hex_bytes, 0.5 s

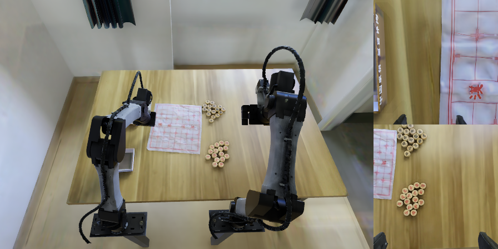R 258 611 446, 2 88 48, 100 -2 0, 93. L -178 887 612, 3 93 36, 100 -1 -7, 48. Camera 932, 1 83 56, 100 -2 0

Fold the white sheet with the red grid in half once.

8008008008008008000007FD7FF7FB7FB7F87F97F1
